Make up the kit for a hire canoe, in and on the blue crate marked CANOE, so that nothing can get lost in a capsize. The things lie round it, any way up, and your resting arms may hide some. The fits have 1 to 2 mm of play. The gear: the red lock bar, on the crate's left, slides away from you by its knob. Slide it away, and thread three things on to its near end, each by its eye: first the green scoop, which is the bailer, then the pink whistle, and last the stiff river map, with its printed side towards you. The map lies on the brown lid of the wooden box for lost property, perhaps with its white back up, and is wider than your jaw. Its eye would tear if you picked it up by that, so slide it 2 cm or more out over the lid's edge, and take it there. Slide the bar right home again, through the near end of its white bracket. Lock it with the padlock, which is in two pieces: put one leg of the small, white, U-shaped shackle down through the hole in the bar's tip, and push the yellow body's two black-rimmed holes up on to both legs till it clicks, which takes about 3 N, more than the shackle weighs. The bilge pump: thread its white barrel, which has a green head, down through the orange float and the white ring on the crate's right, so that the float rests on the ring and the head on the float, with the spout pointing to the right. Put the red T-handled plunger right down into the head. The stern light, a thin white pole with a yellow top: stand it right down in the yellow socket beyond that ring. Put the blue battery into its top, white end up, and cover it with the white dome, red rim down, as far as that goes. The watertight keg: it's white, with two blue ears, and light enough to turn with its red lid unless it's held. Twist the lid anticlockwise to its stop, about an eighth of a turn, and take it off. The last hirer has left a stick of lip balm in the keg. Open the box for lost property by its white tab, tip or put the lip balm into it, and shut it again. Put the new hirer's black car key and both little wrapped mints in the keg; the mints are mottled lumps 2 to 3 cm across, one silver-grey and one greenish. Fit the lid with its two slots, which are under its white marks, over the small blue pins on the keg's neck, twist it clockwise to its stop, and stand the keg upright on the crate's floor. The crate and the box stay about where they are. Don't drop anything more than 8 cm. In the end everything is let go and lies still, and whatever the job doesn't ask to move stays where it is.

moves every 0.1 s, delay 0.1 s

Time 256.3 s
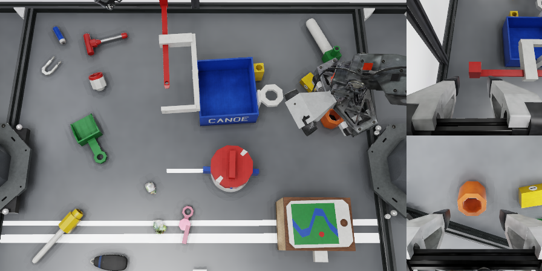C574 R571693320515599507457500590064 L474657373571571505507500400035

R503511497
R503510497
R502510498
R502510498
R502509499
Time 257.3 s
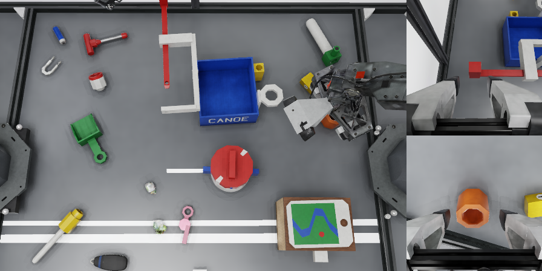C574 R572700320515599508457500590064 L474657373571571505507500400035

R504509499
R504508500
R504507500
R503505499
R503503499
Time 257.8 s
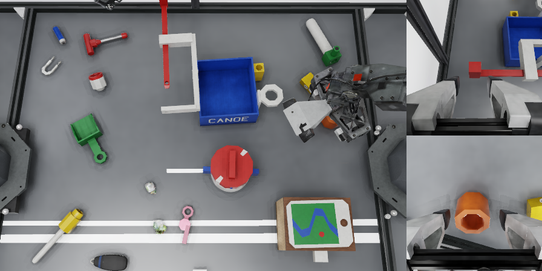C574 R572702320515599508457500590064 L474657373571571505507500400035

R503502498500501498460
R503502499500501498460
R502502499500500499460
R502501499500500499460
R502501499500500499460
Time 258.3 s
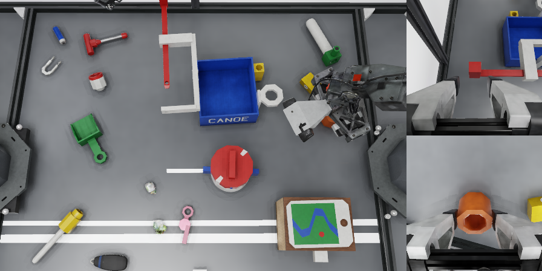C574 R572703320516598508457500590042 L474657373571571505507500400035

R502501499500500499460
R502502498
R502502498
R502502498
R502502498
R502501498
R500500500500500500490
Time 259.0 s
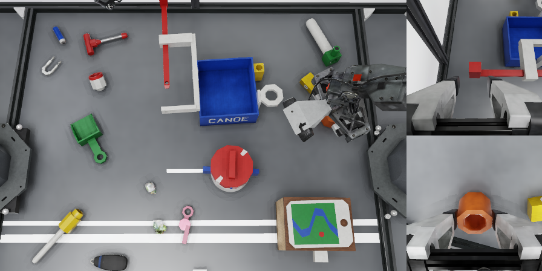C574 R572703320516598508458499591042 L474657373571571505507500400035

R500500500
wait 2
R501498500 L499500497498500501500
R501496500 L500500492497500501500
R500487500 L498499476492500503518
R499478500 L497498460488500504518
R491467503500497501490 L494499441484501507510
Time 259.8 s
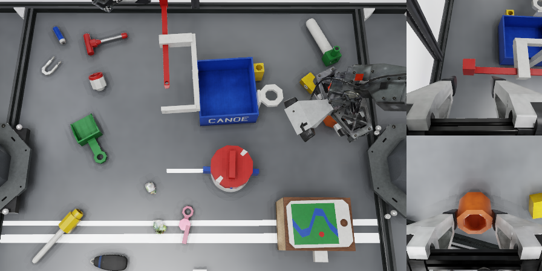C574 R573701320517598508458500591042 L473657369569572502509494401046

R483460506500494502490 L490500431481501509500
R469454509501487502490 L484501427480500511500
R459450512501482502490 L479503428480499513500
R450451512501476502490 L474505430482498515500
R446454512500474502490 L470507431482498517500
